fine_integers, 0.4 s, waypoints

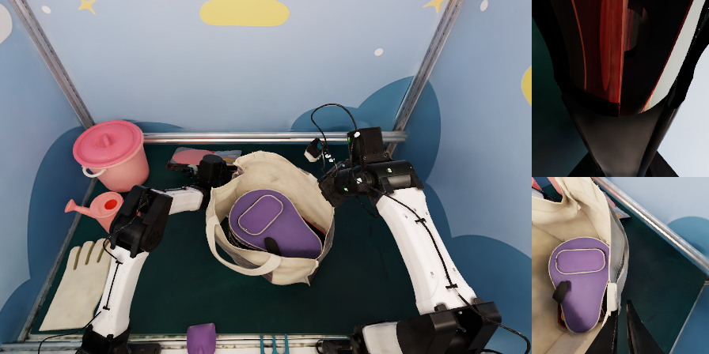R 335 -205 292, 53 36 -77, 67 -73 12, 12. L 613 99 61, 92 -7 -39, 39 -1 92, 29. Camera -120 -51 879, 63 -2 -77, -2 -100 1
33498,-20481,29199,-26126,-10765,-10069,1217,61297,9945,6116,15330,14436,9365,2900

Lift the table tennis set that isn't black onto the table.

34191,-19889,29200,-25990,-10110,-10254,678,61695,10563,6176,15248,14382,9383,1813
